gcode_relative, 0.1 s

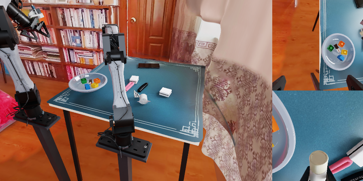R 419 14 93, 4 2 -100, 70 -71 2, 23. L 272 359 303, 55 -18 -82, 0 -98 21, 95. Camera -377 -416 515, 79 29 -54, 34 -94 0

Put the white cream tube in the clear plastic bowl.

T1 G91 G1 X-5.3 Y12.6 Z0.1 A0.7 B-0.2 C-2.4 S16.0
